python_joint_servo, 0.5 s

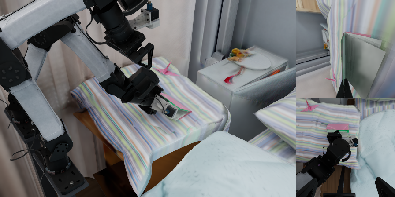R joints -13 76 97 -84 -7 -12, 270 -183 310, 46 1 -89, 1 -100 -1, 95. L joints -42 119 64 15 -34 64, 435 -130 50, 84 -2 -54, -54 0 -84, 0. Camera -158 -761 716, 50 62 -61, 78 -63 0
right.servo_j([-0.226, 1.322, 1.694, -1.472, -0.116, -0.212])
right.gripper.move(0.095)
left.servo_j([-0.739, 2.085, 1.123, 0.257, -0.586, 1.111])
left.gripper.move(0.000)

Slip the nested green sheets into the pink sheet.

left.servo_j([-0.733, 2.087, 1.114, 0.269, -0.583, 1.116])
